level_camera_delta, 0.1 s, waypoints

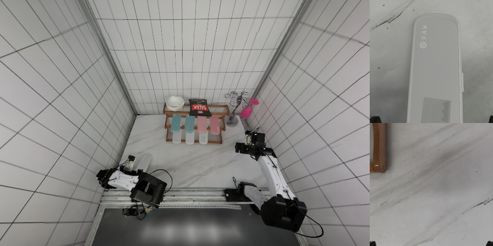R 406 726 393, 7 82 56, 99 0 -11, 91. L -338 796 267, 15 77 62, 97 0 -23, 88. Camera 889, 0 76 65, 100 0 0

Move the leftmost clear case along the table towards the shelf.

R499500500500499500501 L496539484501500500501
